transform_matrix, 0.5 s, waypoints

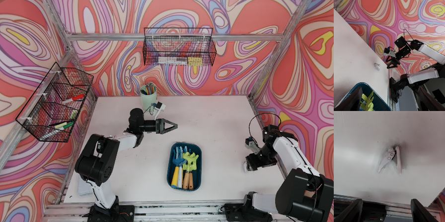R 181 -374 93, -7 -2 -100, 21 -98 0, 71. L 333 18 226, 1 -100 -1, -63 -1 78, 81. Camera -116 61 887, 63 -1 -77, -1 -100 0
right matrix: 0.976 0.207 -0.068 0.181 0.206 -0.978 -0.015 -0.374 -0.069 0.001 -0.998 0.093; gripper: 0.071
left matrix: 0.779 -0.627 0.006 0.333 0.002 -0.008 -1.000 0.018 0.627 0.779 -0.005 0.226; gripper: 0.081

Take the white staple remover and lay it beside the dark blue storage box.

right matrix: 0.975 0.206 -0.086 0.178 0.206 -0.978 -0.008 -0.373 -0.085 -0.010 -0.996 0.096; gripper: 0.072
left matrix: 0.779 -0.626 0.006 0.333 0.002 -0.008 -1.000 0.018 0.626 0.779 -0.005 0.227; gripper: 0.082
